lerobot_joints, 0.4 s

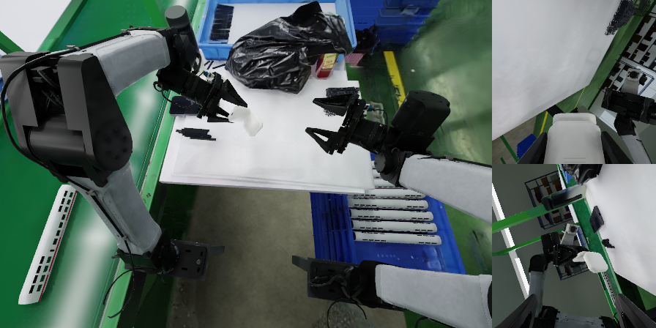R joints -5 92 35 32 -70 85, 348 -103 149, 40 90 -14, -35 1 -94, 78. L joints 0 119 92 -70 55 -16, 372 87 118, -8 -82 -57, 36 -55 75, 53. Camera 58 2 549, 37 10 -93, 12 -99 -6
{"right_j1.pos": -5.2, "right_j2.pos": 91.6, "right_j3.pos": 35.1, "right_j4.pos": 32.0, "right_j5.pos": -69.6, "right_j6.pos": 85.2, "right_grip.pos": 83, "left_j1.pos": -0.4, "left_j2.pos": 118.8, "left_j3.pos": 92.0, "left_j4.pos": -70.2, "left_j5.pos": 55.4, "left_j6.pos": -15.9, "left_grip.pos": 56}

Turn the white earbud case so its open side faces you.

{"right_j1.pos": -5.6, "right_j2.pos": 91.0, "right_j3.pos": 34.2, "right_j4.pos": 30.8, "right_j5.pos": -69.1, "right_j6.pos": 84.3, "right_grip.pos": 83, "left_j1.pos": -3.9, "left_j2.pos": 122.6, "left_j3.pos": 101.8, "left_j4.pos": -89.0, "left_j5.pos": 35.6, "left_j6.pos": -14.6, "left_grip.pos": 49}
